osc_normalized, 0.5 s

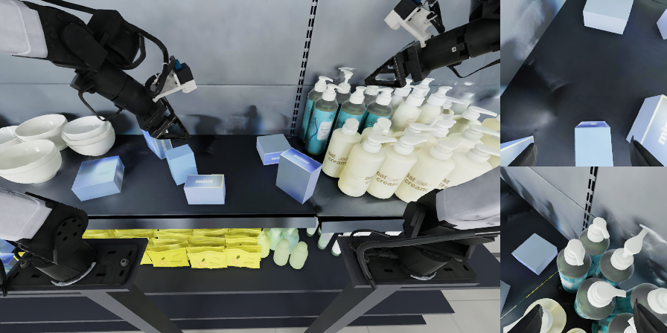R 314 -299 258, 63 53 -56, 69 -71 11, 71. L 261 159 153, 37 -50 -78, -86 -50 -9, 71. Camera -165 3 404, 75 -2 -66, -2 -100 1

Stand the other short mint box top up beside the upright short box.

[-0.186, -0.138, -0.053, 0.041, 0.164, -0.336, -0.56, -0.194, 0.317, -0.170, -0.056, 0.080, 0.089, -0.58]
